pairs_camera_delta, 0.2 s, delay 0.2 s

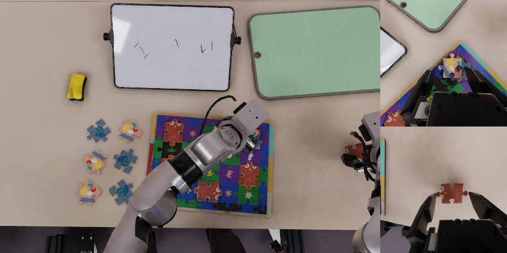R 384 63 819, -8 -3 100, 97 -24 7, 67. L 129 9 850, 43 -15 89, 66 72 -19, 63. Camera 859, -1 -24 -97

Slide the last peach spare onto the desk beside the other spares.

R: position x=+0 y=+0 z=+0 rotation rx=+0.0 ry=+0.0 rz=+0.1 grip=-6 | L: position x=-1 y=+2 z=+6 rotation rx=+0.6 ry=-0.3 rz=-0.4 grip=+1
